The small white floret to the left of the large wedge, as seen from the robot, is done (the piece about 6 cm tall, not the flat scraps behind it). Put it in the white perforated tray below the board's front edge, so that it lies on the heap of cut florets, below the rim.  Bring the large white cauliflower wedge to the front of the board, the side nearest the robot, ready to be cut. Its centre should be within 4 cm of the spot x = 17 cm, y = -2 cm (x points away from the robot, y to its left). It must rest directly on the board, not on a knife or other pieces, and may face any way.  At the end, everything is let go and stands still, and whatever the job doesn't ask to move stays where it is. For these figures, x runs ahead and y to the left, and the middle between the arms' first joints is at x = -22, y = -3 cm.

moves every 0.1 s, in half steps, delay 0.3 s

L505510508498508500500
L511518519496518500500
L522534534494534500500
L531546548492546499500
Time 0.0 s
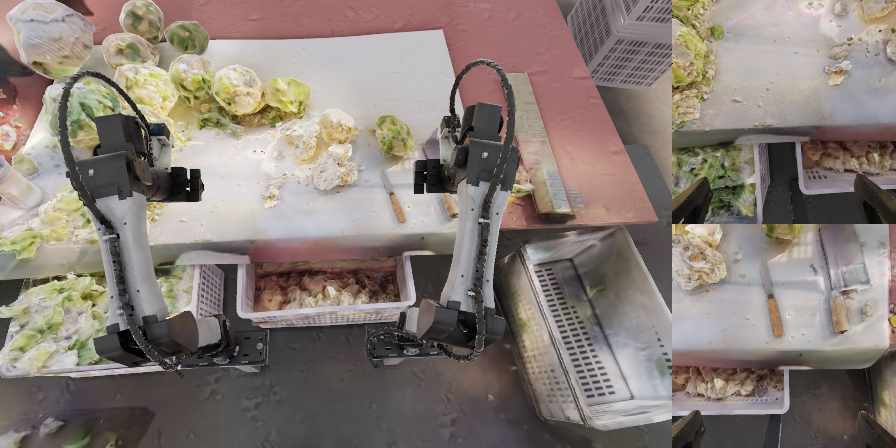C563 R553661359497588547600501505093 L416659354498587550600500505093

L538552555492554499500
L542550557494558500500
L544548557496560502495
L544546555496562502495
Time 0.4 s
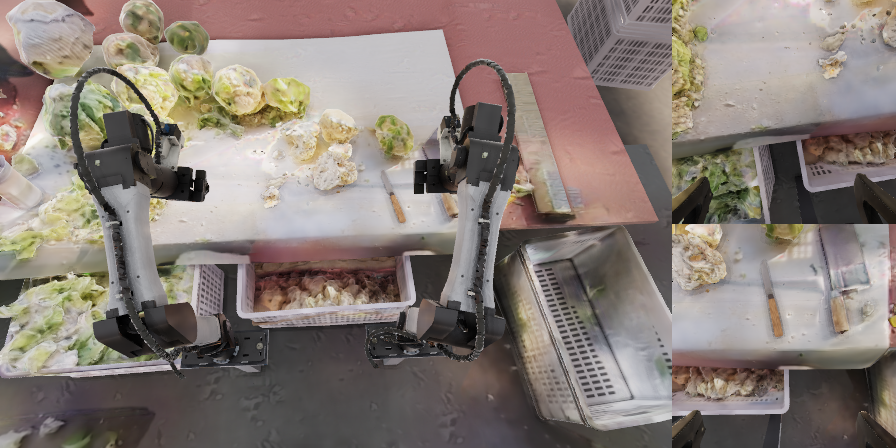C563 R553661359497588547600501505093 L418665358504589545600500491093

L544546555496562502500
L542544555496562502500
L542538557498562502500
L542534557500562502500
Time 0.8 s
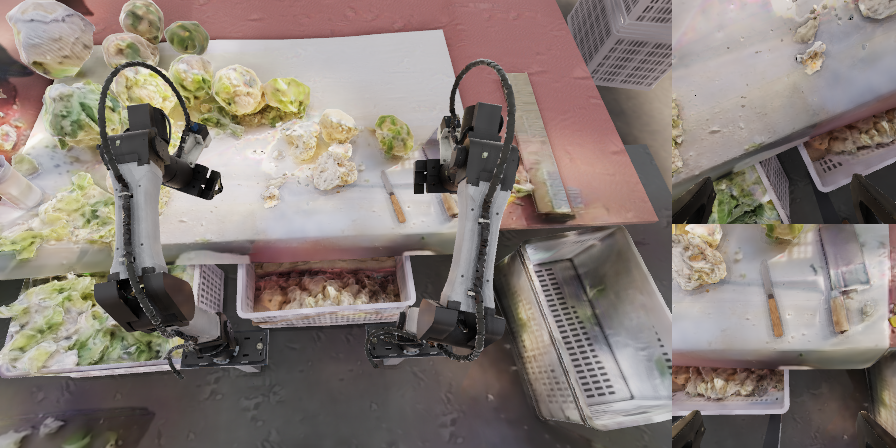C563 R553661359497588547600501505093 L423674366514592536594499465089

L544536555500562502500
L542540551500560502500
L543544547498560502494
L541546545498560502494
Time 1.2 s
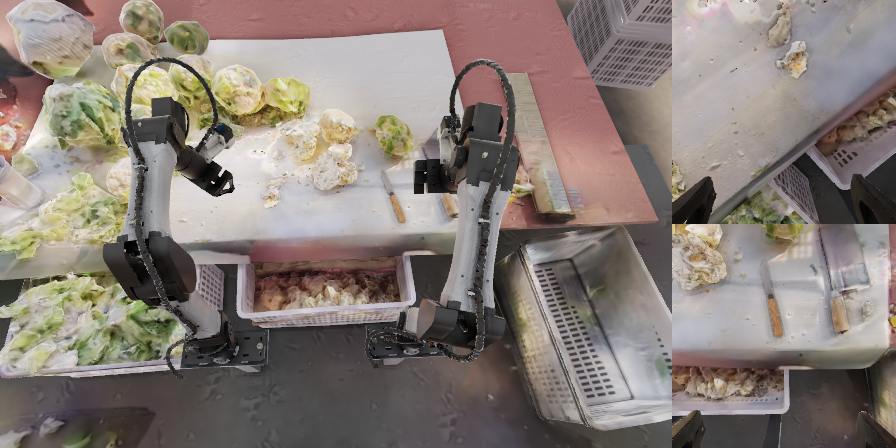C563 R553661359497588547600501505093 L428683375521594526580499440089

L541548545496560504495
L541552539496562504500
L540556535494562504500
L538560531494560506500
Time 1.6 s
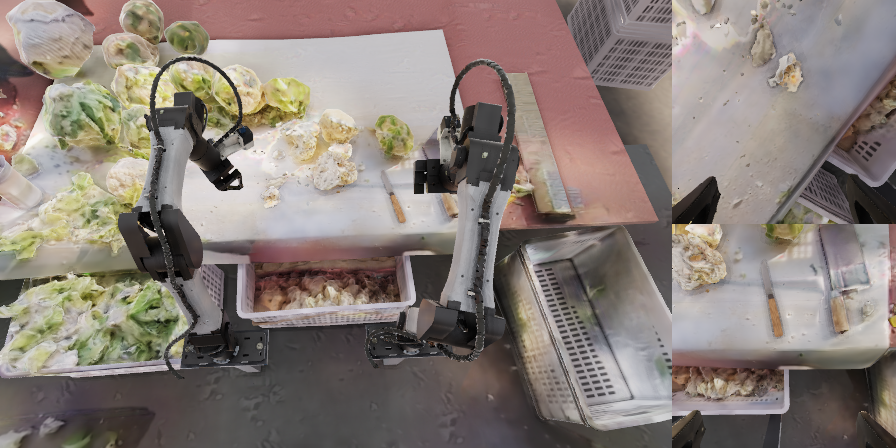C563 R553661359497588547600501505093 L433691384524595518560500420083

L532560528494556506495
L527556520494550506495
L521548512494544506500
L512530501496532504500
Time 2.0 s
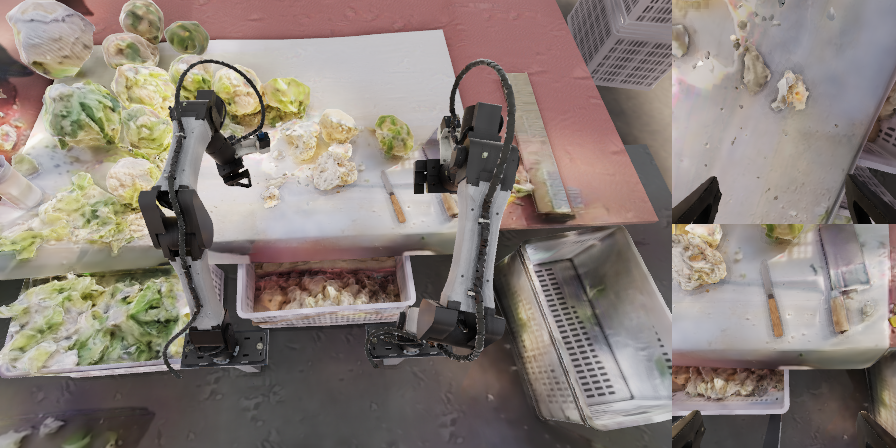C563 R553661359497588547600501505093 L439700392525596510535501406081

L512524499496526504500
L510522501496522504500
L512526503494522504500
L512528501494520504500
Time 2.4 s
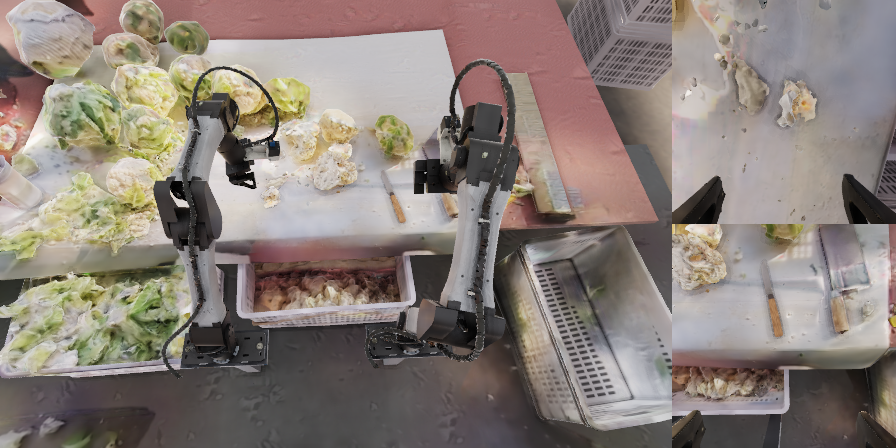C563 R553661359497588547600501505093 L441708396524597505517501401078

L512526497492518501500
L510522495492516501500
L510520499494516502500
L510522495492514501500
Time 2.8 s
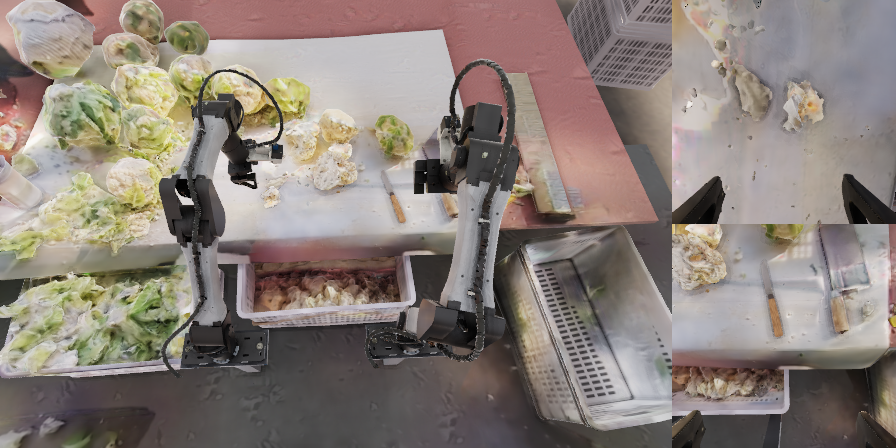C563 R553661359497588547600501505093 L442711397522597504508502400078

L511516493492512501500
L509512489492508499500
L507508486492506499500
L507506486492504499500
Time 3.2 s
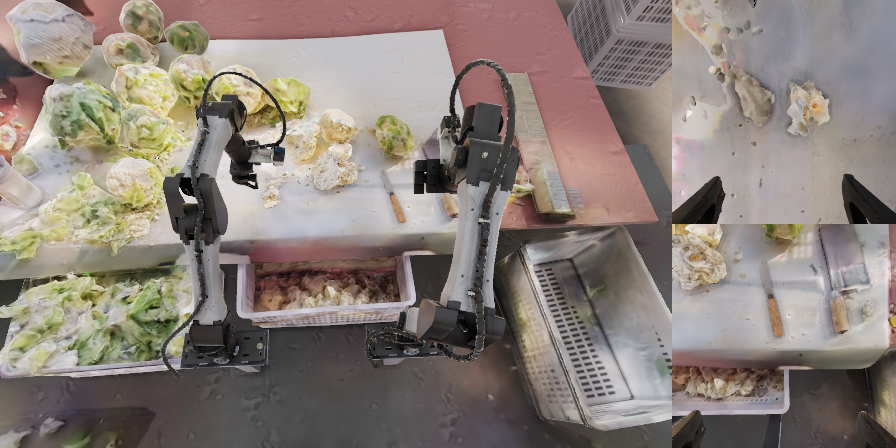C563 R553661359497588547600501505093 L443713399521598503502502400078

L505506486492504499500
L505506486492504499500
L505506488492502499500
L505506490494502500500
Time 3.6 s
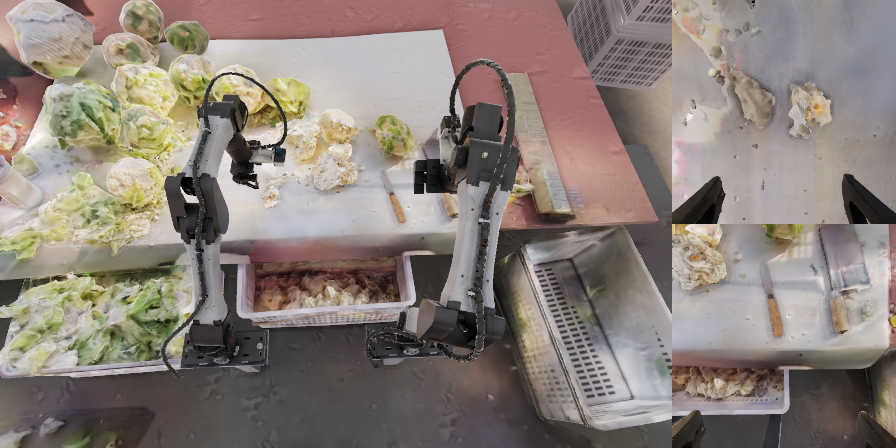C563 R553661359497588547600501505093 L443713399521598502500502400078

L504504494
hold
hold
hold
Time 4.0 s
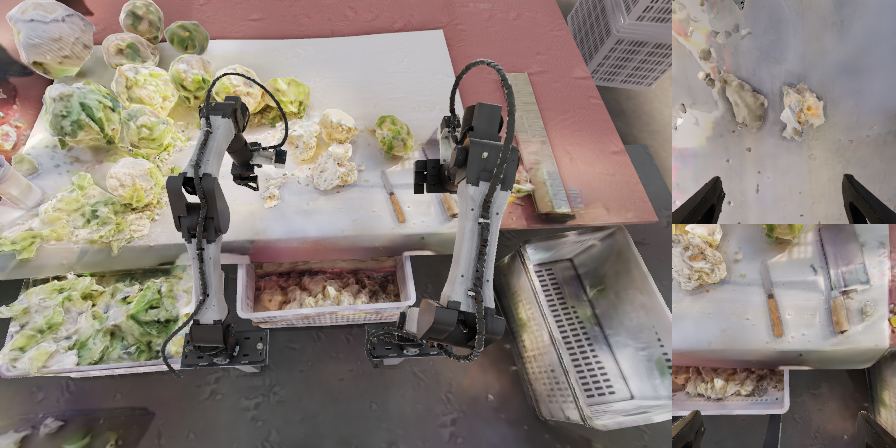C563 R553661359497588547600501505093 L444714398521598499499499400078

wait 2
L507504488500502498500
L514508475500506500500
L520532473500506500495
L523534484506506498495
L516510503514504499500
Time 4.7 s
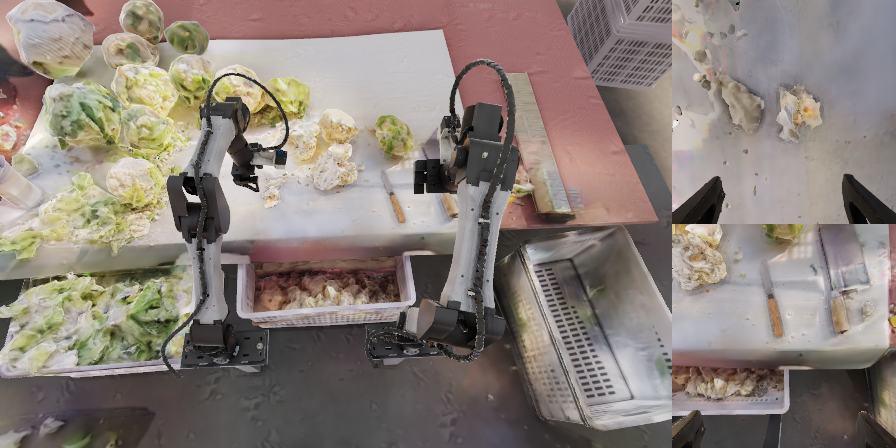C563 R553661359497588547600501505093 L444716396521598497498497400078

L511506515518500497500
L509504519518500497500
L509510513514498499500
L509500513514498499500
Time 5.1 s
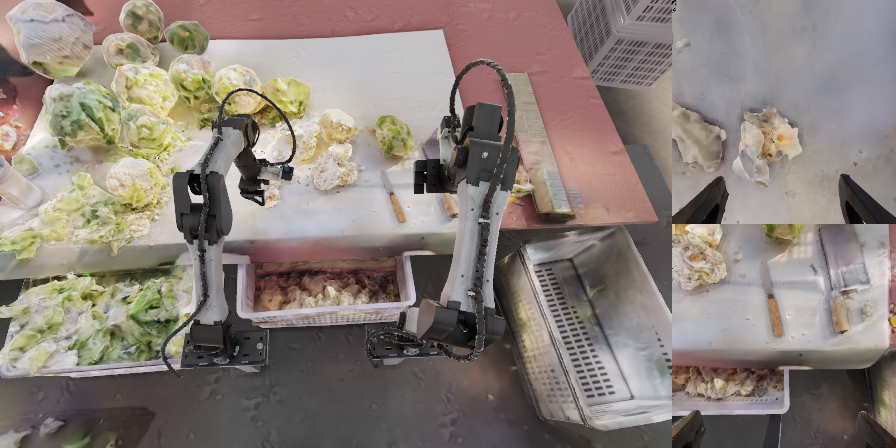C563 R553661359497588547600501505093 L447725391520597491495491401073

L509498511512498499500
L507498509510498499500
L505496508510498499500
L506498506508496499500
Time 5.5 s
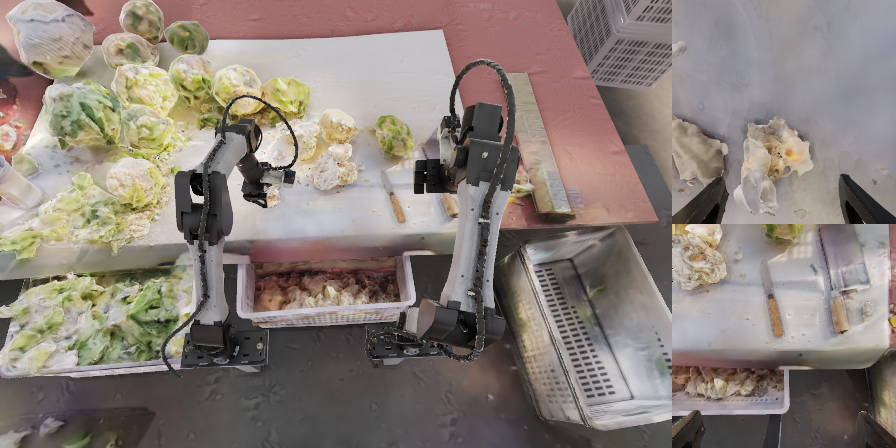C563 R553661359497588547600501505093 L448730392520598493494494400073

L506500504506496498500
L506502502506496498500
L506504500506496498500
L504502500504496498495
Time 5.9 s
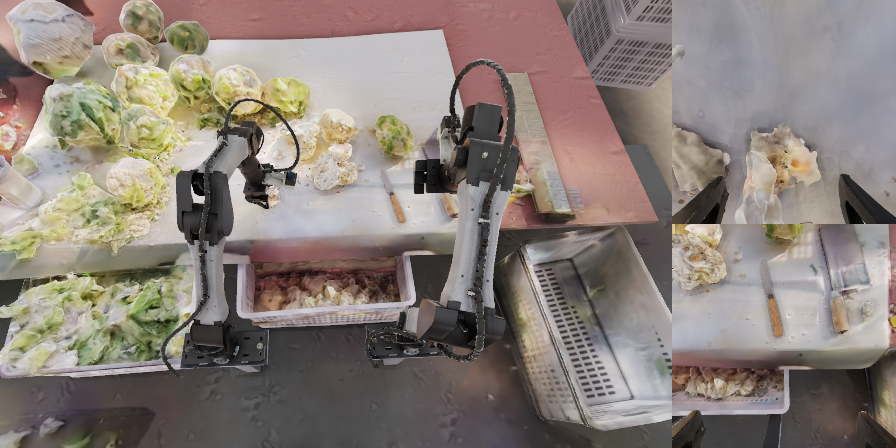C563 R553661359497588547600501505093 L449732393520598495493496400073

L504494502504496498495
L504488504506496498492
L504488504504496498492
L504490502504496498492
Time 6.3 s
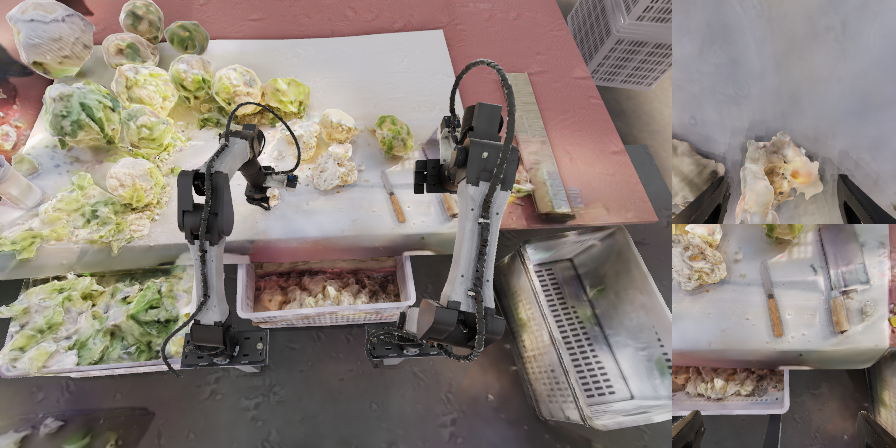C563 R553661359497588547600501505093 L449734393520598495493497400070

L502488502504496498492
L502490500504496498492
L502488500504498498492
L502486502504498498492
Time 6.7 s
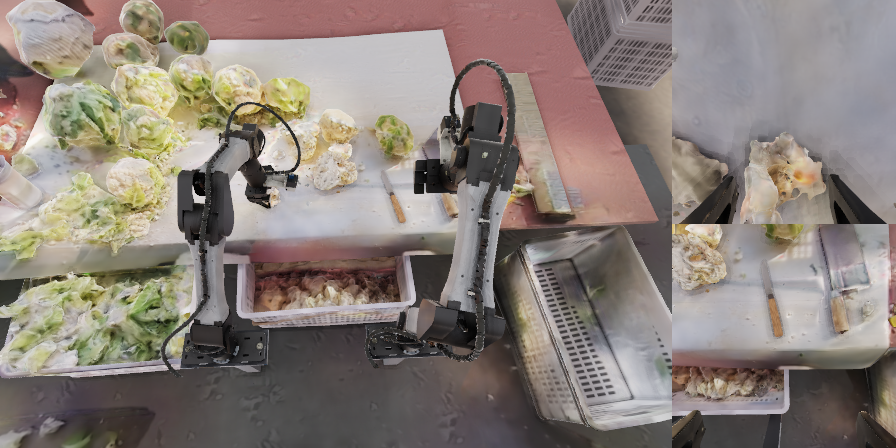C563 R553661359497588547600501505093 L449734393520598496494497400060

L502484506504500498492
L502490504502500498492
L502496502500500500492
L502498502500500500492
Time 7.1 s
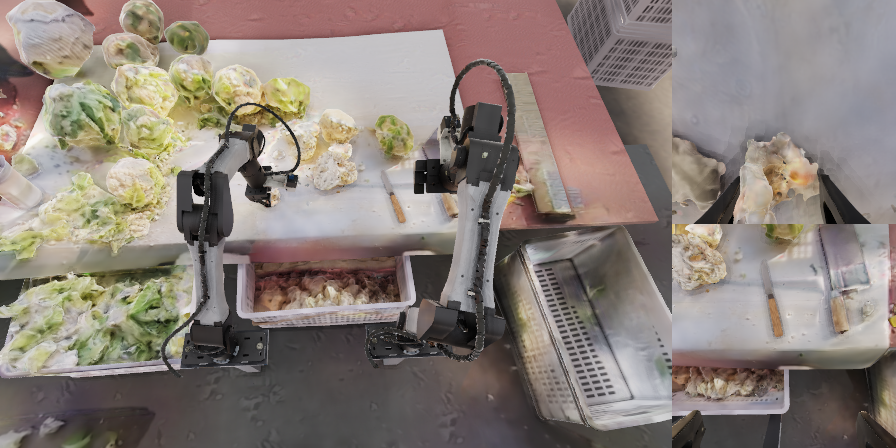C563 R553661359497588547600501505093 L449734393521598497495498400047

L500498502500500500492
L500498502500500500492
L500500502500500500495
L502500500500500500506
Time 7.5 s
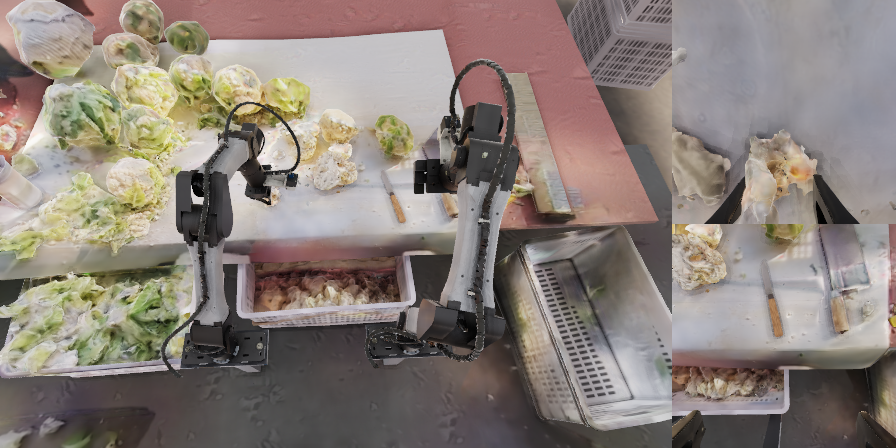C563 R553661359497588547600501505093 L450733393521598498495499400040

L500500500
hold
hold
hold
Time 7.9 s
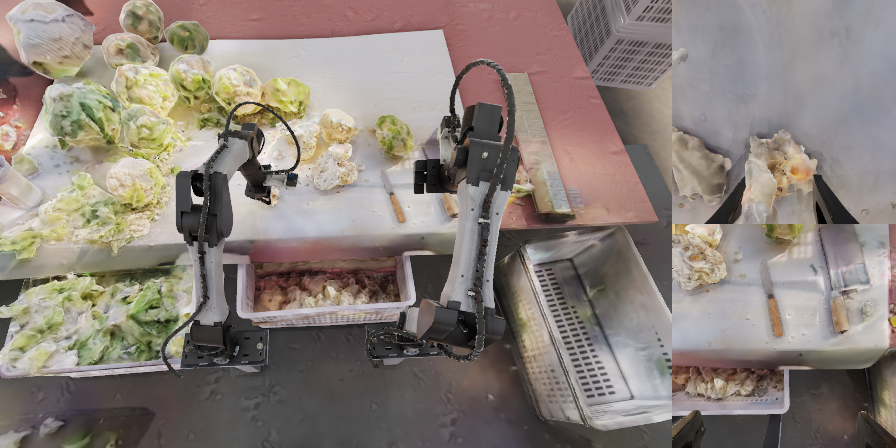C563 R553661359497588547600501505093 L450733393521598498495499400040

L502482494
L503462486500498498500
L508434467500498494500
L512412449501496492500
L515428425499494490500
L521458405495494490500
L521492405491494491500
L522508413493494491500
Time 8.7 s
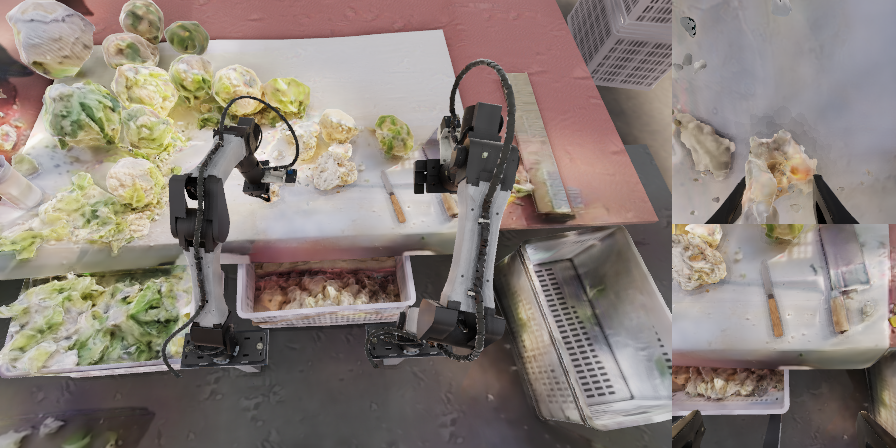C563 R553661359497588547600501505093 L451723390523597501496502400040

L521514423499492490500
L522512421501492490500
L524510421505492490500
L525510426505492490500
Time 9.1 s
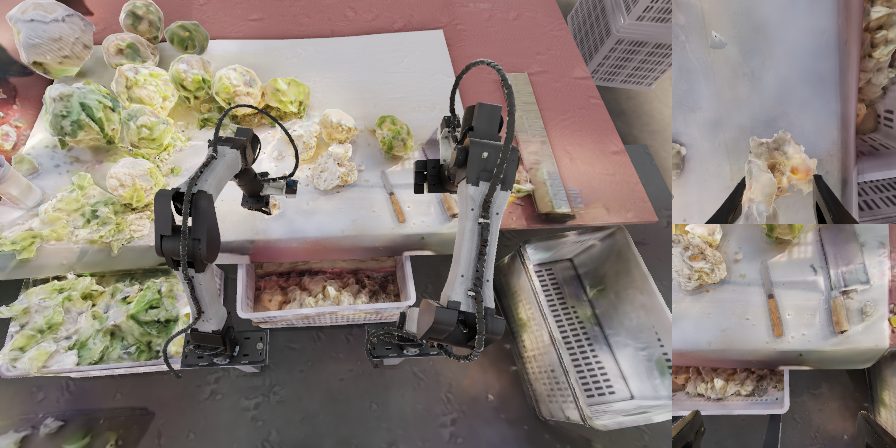C563 R553661359497588547600501505093 L454718374527596497499498400040

L525514424505492488500
L517512453503494492500
L517514451503492492500
L520518445503492490500
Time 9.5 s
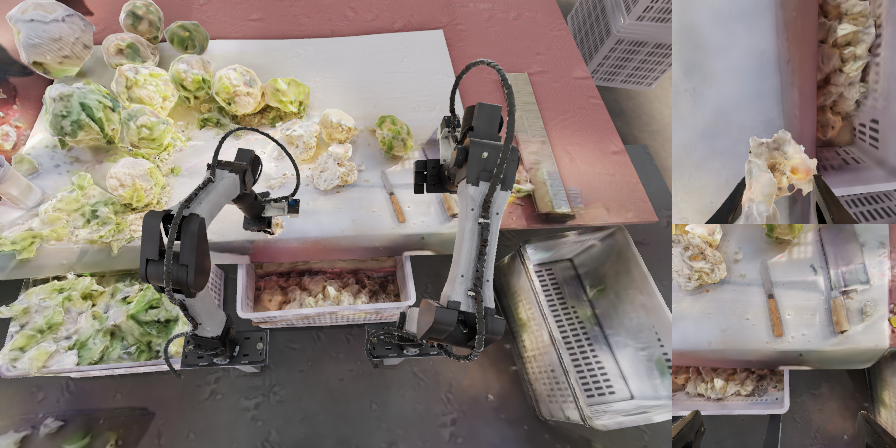C563 R553661359497588547600501505093 L457719359531595498501498400040

L522524419501492490500
L516516443501494492500
L519524453501494492500
L523540454501492490500
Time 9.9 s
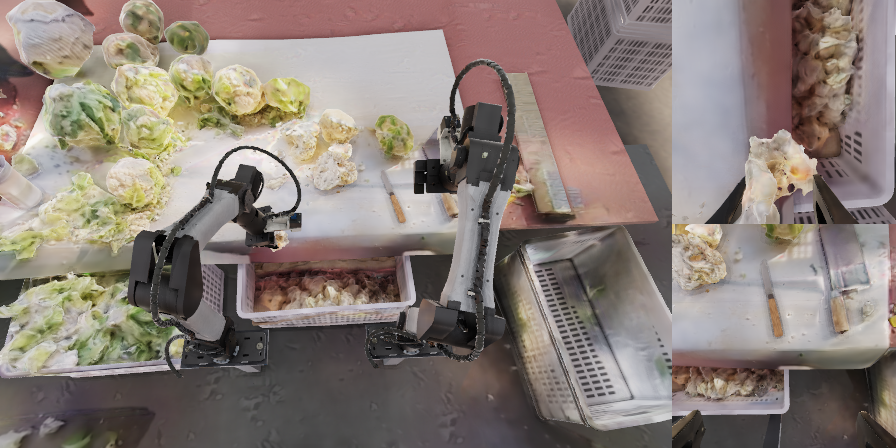C563 R553661359497588547600501505093 L460720352534594501504499400040

L525556436499492490500
L526568448501492488500
L526576476503492488500
L527586494505492488500
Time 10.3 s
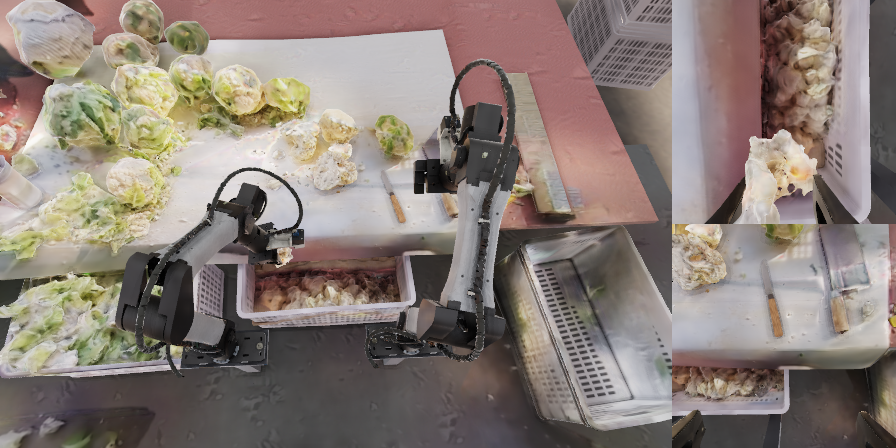C563 R553661359497588547600501505093 L463724339538592501506498400040

L526592506507494488500
L523596510507494490500
L523594516509494491500
L523594518511496491500
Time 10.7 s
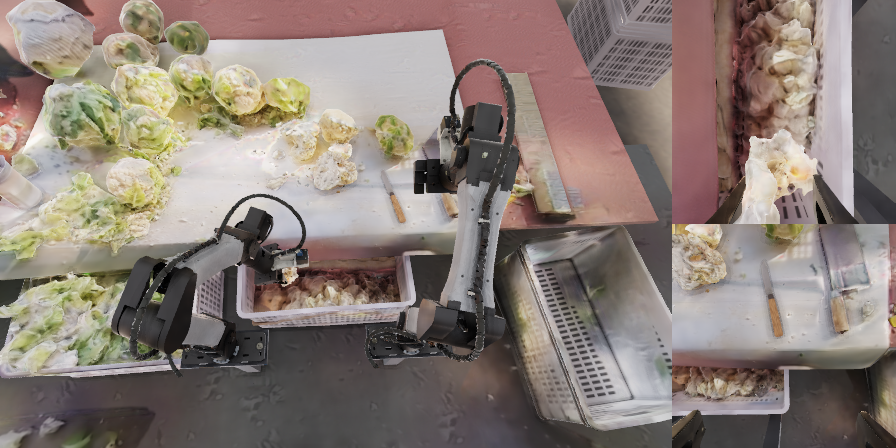C563 R553661359497588547600501505093 L466735331542591499508496400040

L523590518511496491500
L519582517511498491500
L517556519513498493500
L513546517513498493500
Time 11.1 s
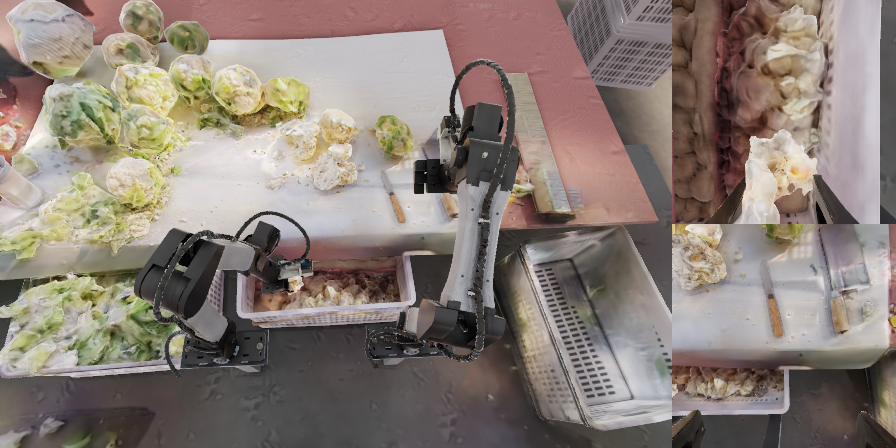C563 R553661359497588547600501505093 L469750330543590499510494401040

L511542511510500495500
L506546502
L502542494
L502534496
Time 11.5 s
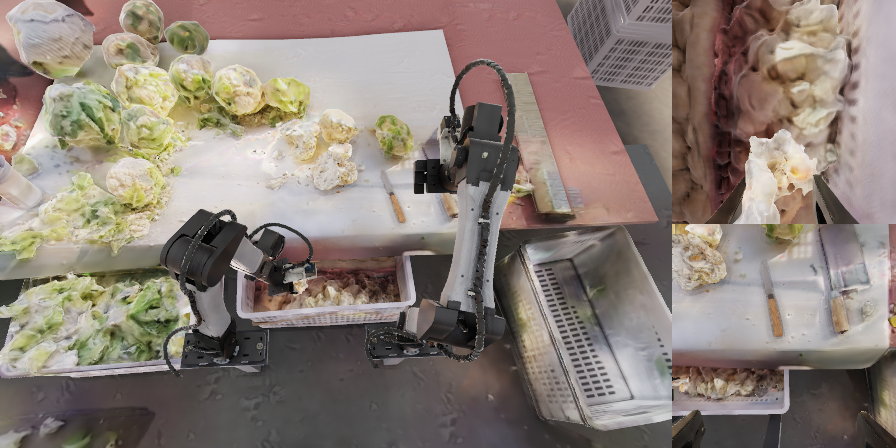C563 R553661359497588547600501505093 L471759333545589502510497401040

L500530496
L498530494
L499528492
L499528492
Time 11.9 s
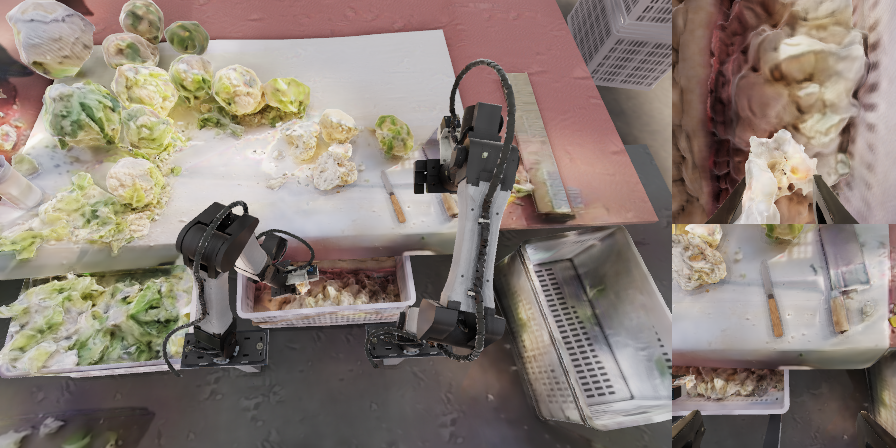C563 R553661359497588547600501505093 L472765333546589503510498401040

L499524492
L496520494
L496514494
L496510494
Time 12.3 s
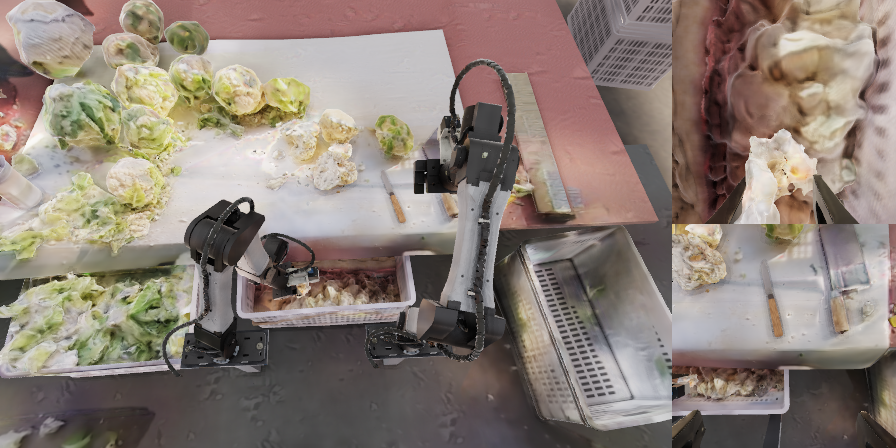C563 R553661359497588547600501505093 L472768333546589503510498401040

L496510494
L495512492
L495510490
L495506492
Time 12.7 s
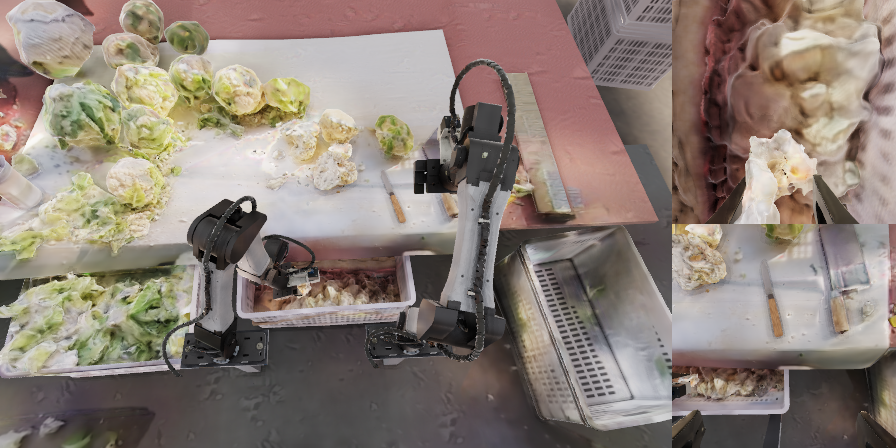C563 R553661359497588547600501505093 L473768334547588504510499401040

L496502494
L496502496
L496502496
L498502496
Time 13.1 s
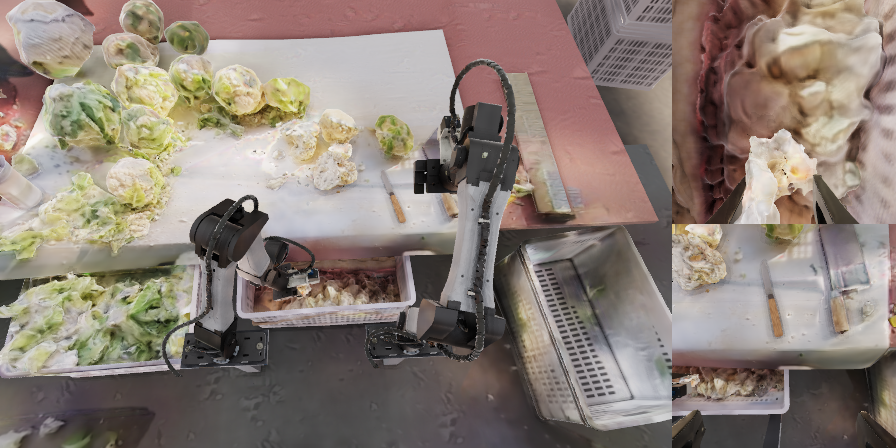C563 R553661359497588547600501505093 L472770333547588504510499401040

L498502498
hold
L498506500
L500512500
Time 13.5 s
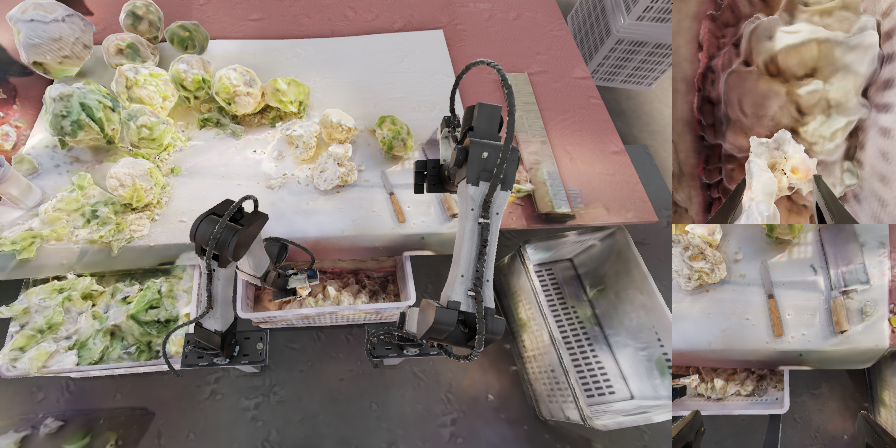C563 R553661359497588547600501505093 L472770332547588504510499401040

L500514500
L502514504
L503512508
L503510510
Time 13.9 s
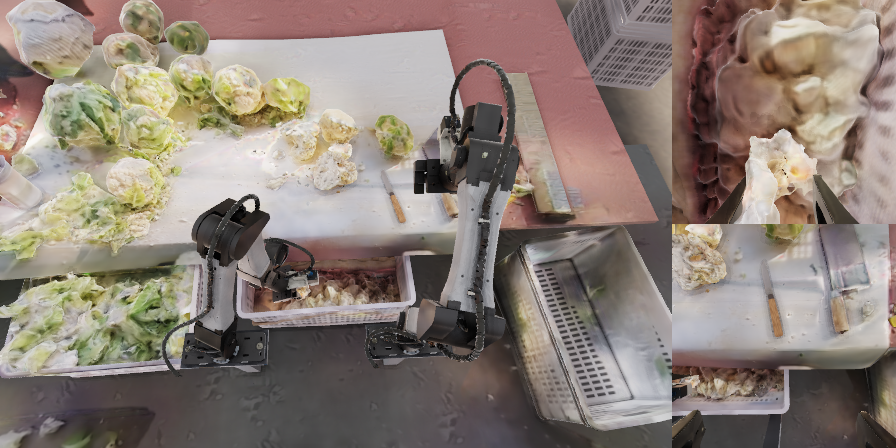C563 R553661359497588547600501505093 L472771332546589503510498401040

L503512512
L505512514
L505510514
L505512512
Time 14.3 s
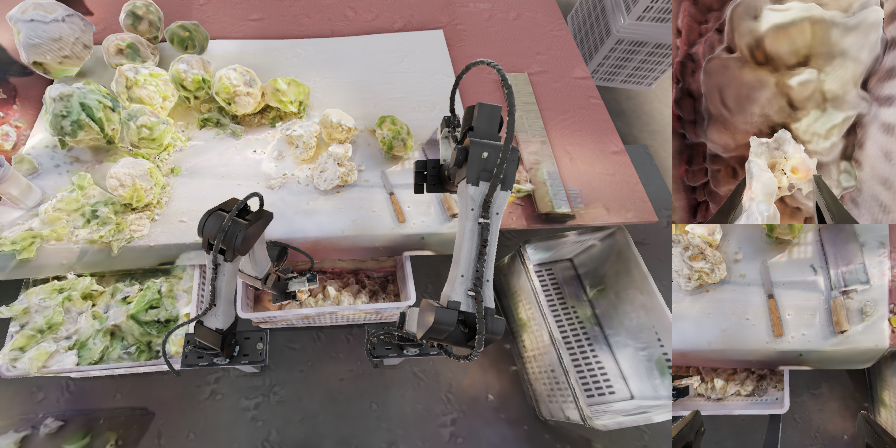C563 R553661359497588547600501505093 L471774331546589502510497401040

L503514512
L500500500500500500500
L500500500
L498498500
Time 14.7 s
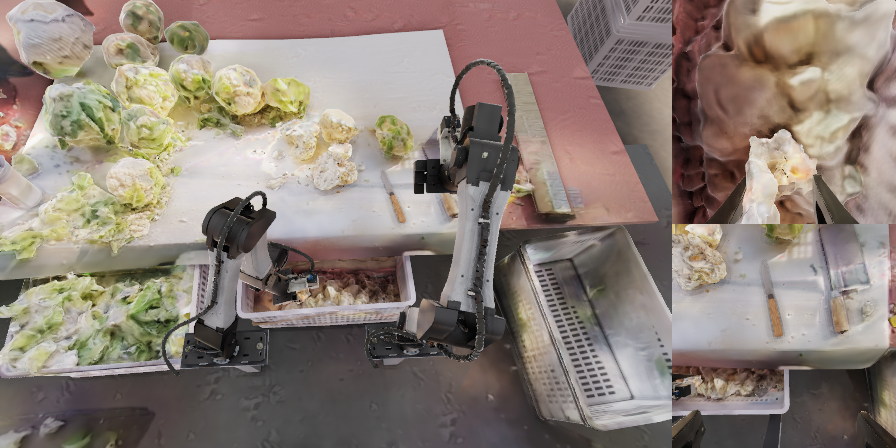C563 R553661359497588547600501505093 L472775331546589502510497401040

L498496500
L498494500
L496494500
L496492500
L496492502
L496492500500500500525
L498492502500502500525
L498492502502502500515
L500492506
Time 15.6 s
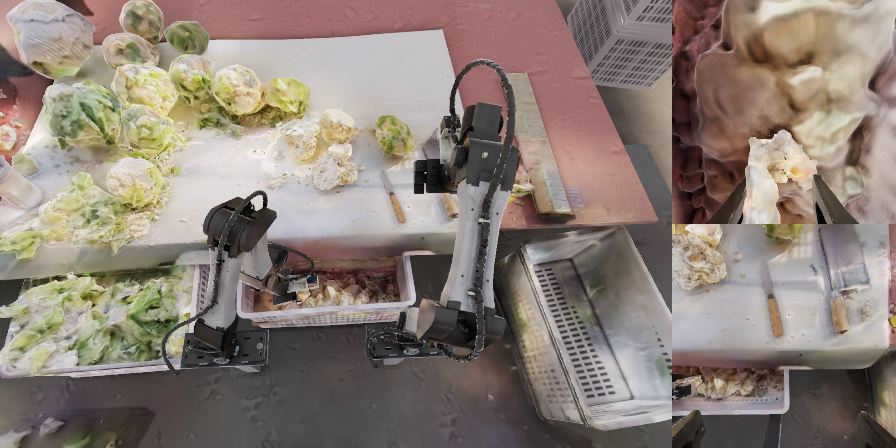C563 R553661359497588547600501505093 L472776331547588502510497401040

L502492506
L500494504
hold
hold
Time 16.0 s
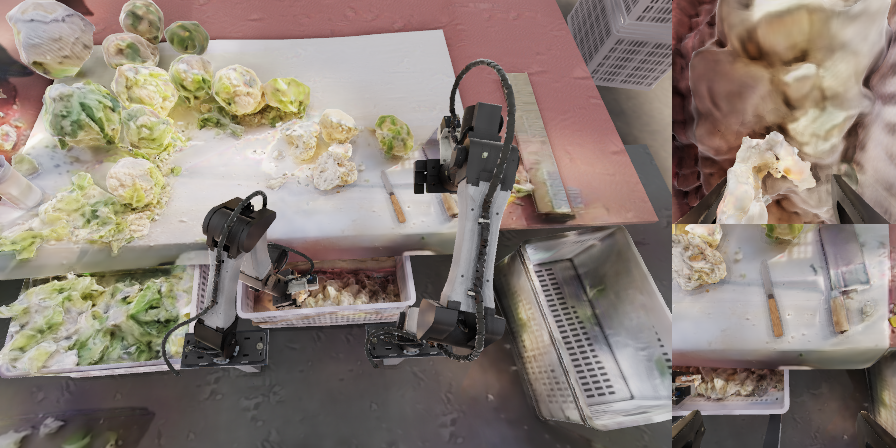C563 R553661359497588547600501505093 L471775330546589501510496401064

hold
hold
hold
R493510510500490498500 L494474502
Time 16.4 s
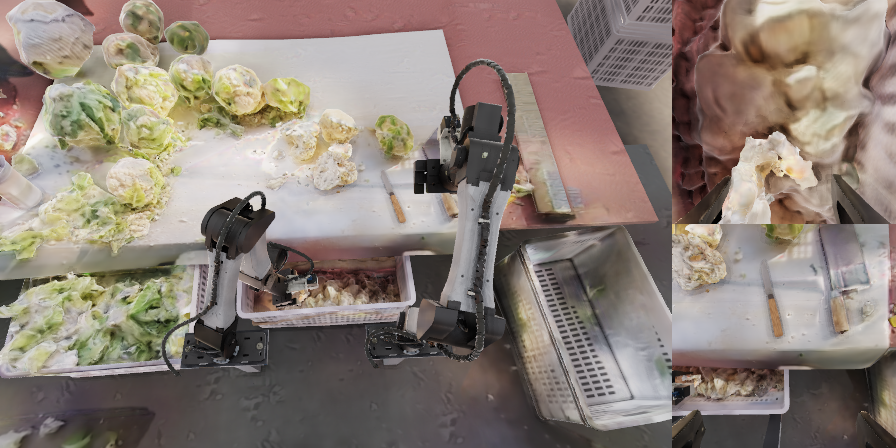C563 R553661359497588547600501505093 L471775330546589502509497400064

R488518521500482496500 L488448501
R482528533502474496495 L484422501
R475536540502466496495 L480416495
R473536544502462496500 L475422480492502501500
R477526536504468496500 L478448470486502503500
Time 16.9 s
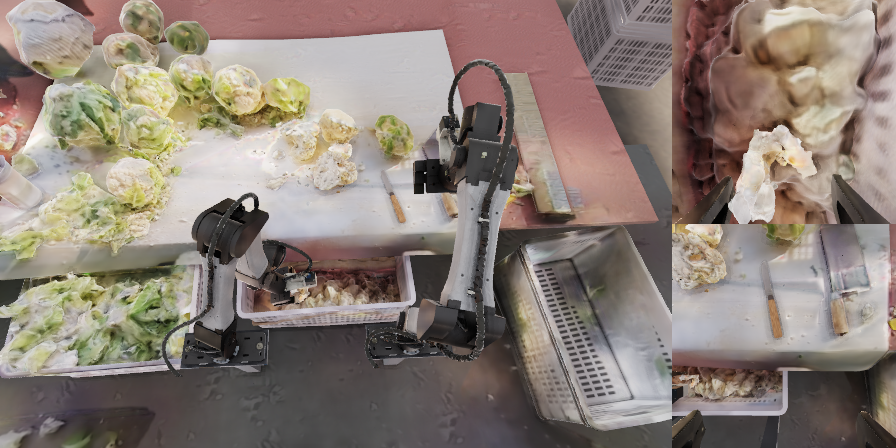C563 R553662360496588547600500507093 L470769332547588504510500401064

R475524536506468496500 L478450466486502505500
R473526536506466496500 L478444466486502503500
R471532540504462496500 L478426476490500501500
R476528534504468496500 L483438485490500501500
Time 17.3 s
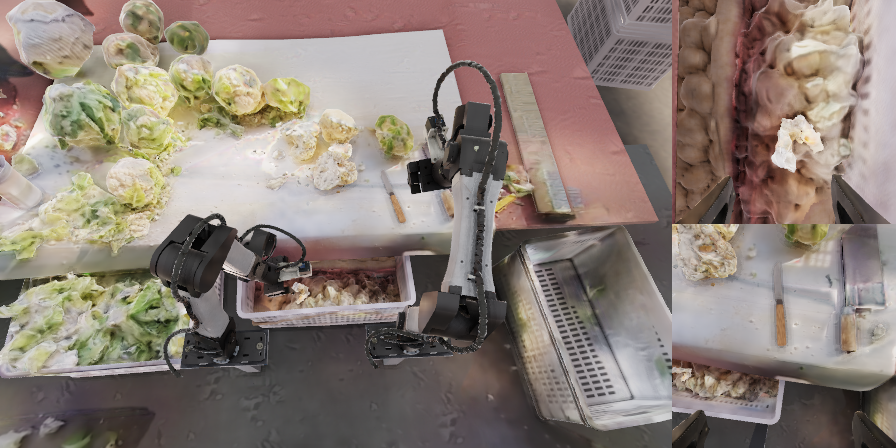C563 R551667365491588546598499522089 L468755334548588508511504401064

R476530534504468496494 L483438485488498501500
R474528534506466496494 L479436482486496501500
R469532540506462496500 L473422486490492501500
R474528532504468498500 L481434489492494499500
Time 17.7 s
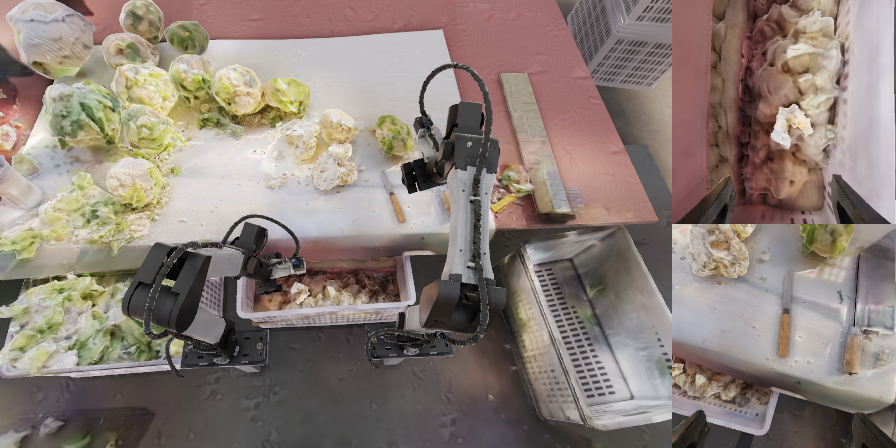C563 R548671370487588545594496535088 L464744333547588509512503401064

R472530534504466498500 L479436488490488499506
R472528534506464498500 L475436488488484499506
R467534538506460498500 L468422496490478499500
R472532528504468498500 L478434498492482497500
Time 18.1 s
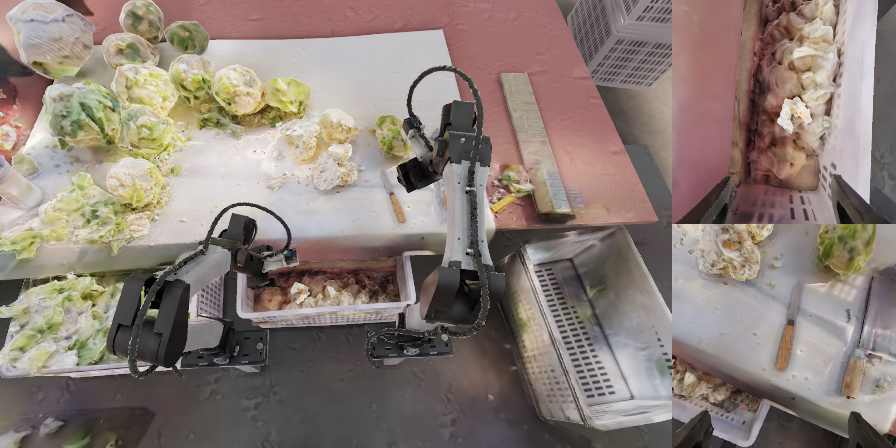C563 R545675375482588545588494547084 L461734333546588511516504401064

R470534532504466498494 L474436498490476497506
R467534536504462498494 L470436496488470497506
R465536538504460500500 L468430502490466497500
R465540542506456500500 L465422508494462498506
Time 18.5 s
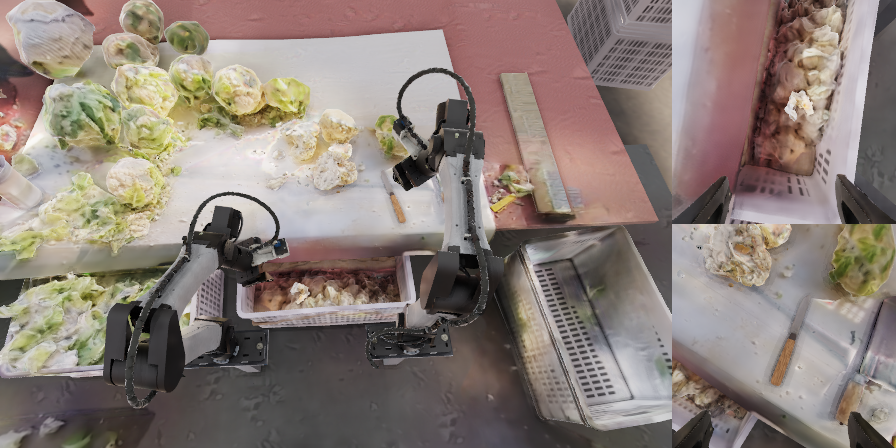C563 R543679380477587544580491560082 L456723334545588515526504403070

R463534543510454501500 L463422507492460499505
R463526541512456501500 L464432505492462499500
R459528547512450501495 L476456502492474499500
R456530555514446501495 L486480497492484501500
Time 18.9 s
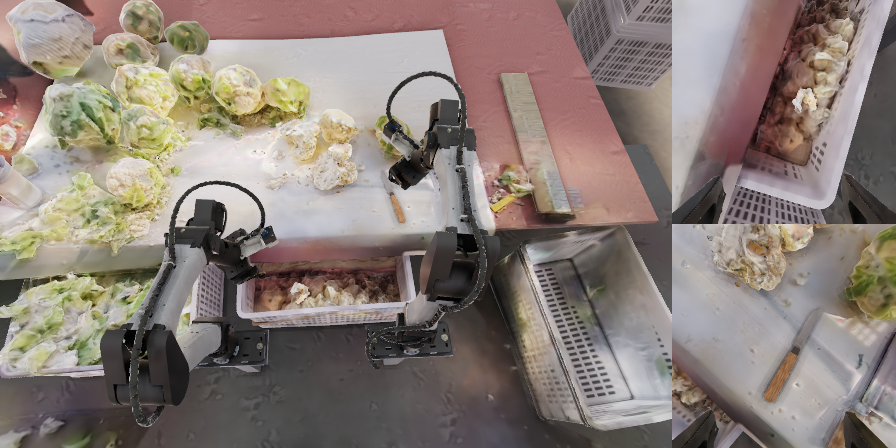C563 R540687386471587539568490572078 L450712335543588521541502409078

R454534561514440501495 L494494496492490501500
R452542559512438501500 L496494502496494502500
R452544555512436503500 L496492506498494502500
R452544549512436503500 L495492508
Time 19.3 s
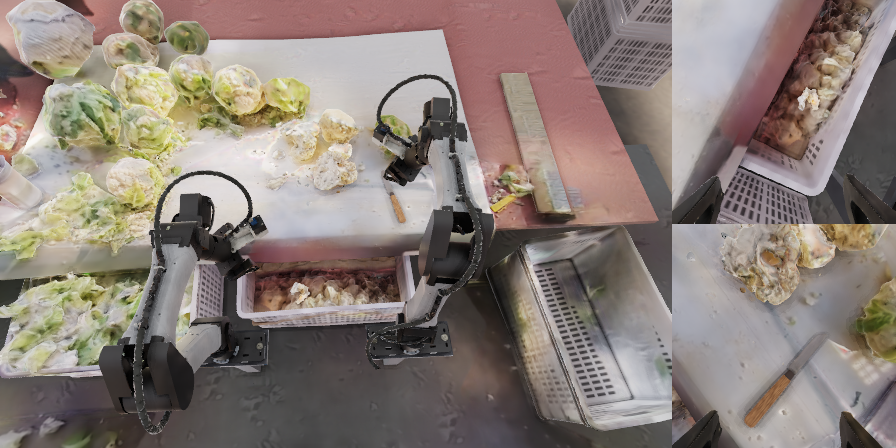C563 R536693393463586535551487585073 L447706335541588524552499414079

R453544543508436503500 L495494508
R453546535506436502500 L498496506
R461530515502452504500
R464530505498454504495
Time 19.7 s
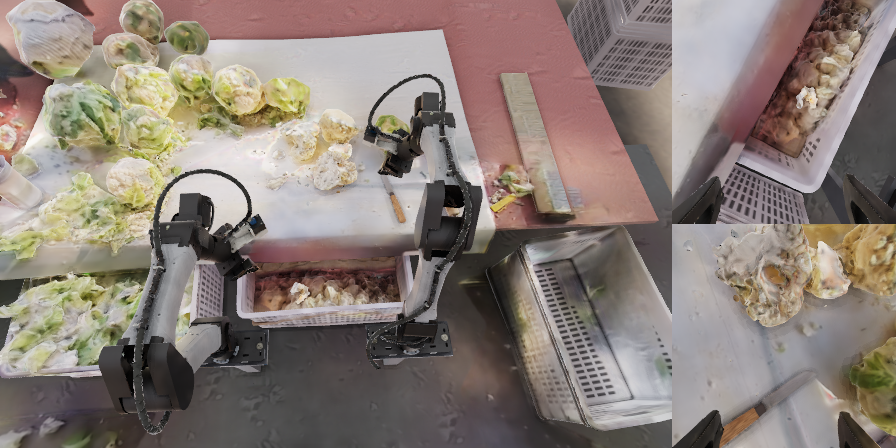C563 R531701404455585529525481595072 L446705335541588524553499415079

R468528500496458504495
R467530508498458504500
R470530492492468505500
R473528486490472505500
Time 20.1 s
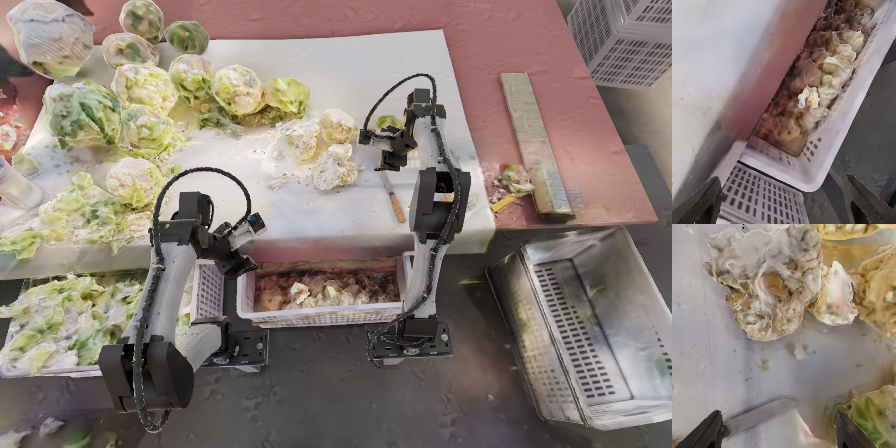C563 R527707410451584522505477597069 L446705335540589524554499416079

R475522486490476505500
R475518490492476505500
R475522488492478505500
R477524484490480505500
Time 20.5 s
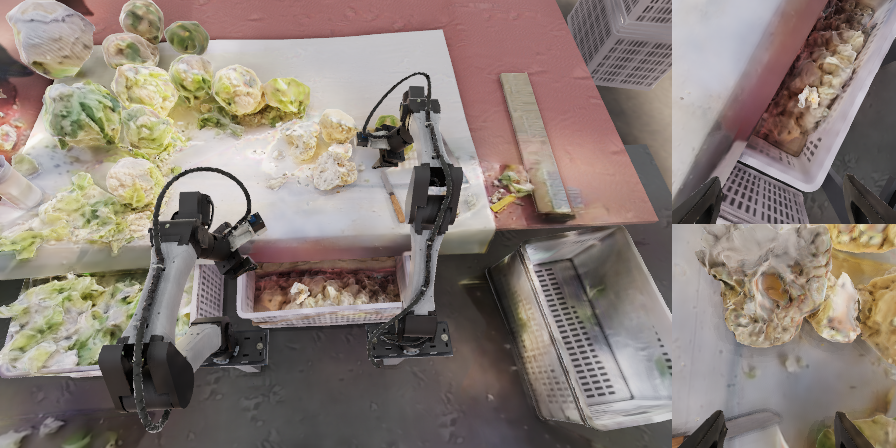C563 R525710414449584517490475596067 L446705335540589524554499416079

R477524484488480505500
R479522486490480505500
R479518482488484505500
R480516473486488505500
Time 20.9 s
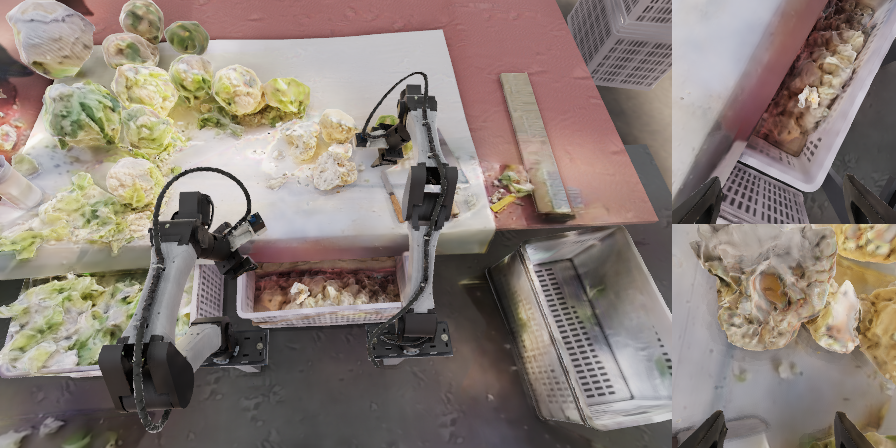C563 R524712417448584513480473594067 L446705335540589524554499416079

R482512473486492505500
R484510473487494507500
R484510477487496507500
R485510479488496505500
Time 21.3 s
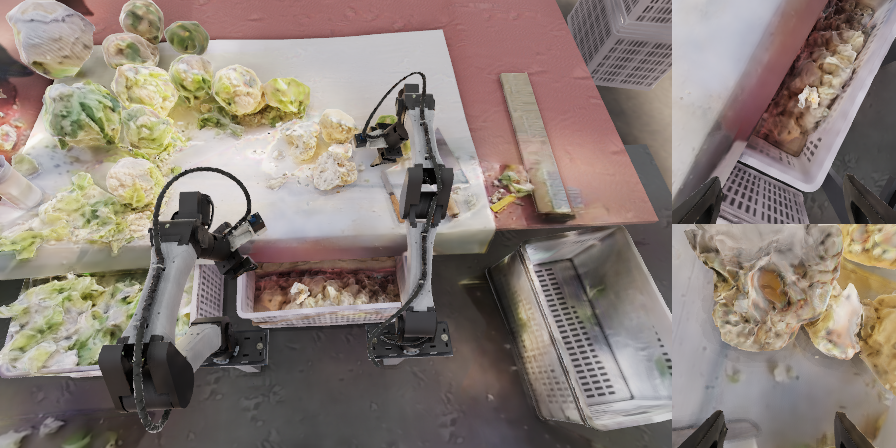C563 R523714418448584511475472593067 L446705335540589524554499416079

R487510479490496505500
R491508485492498503500
R495504492
R498504496
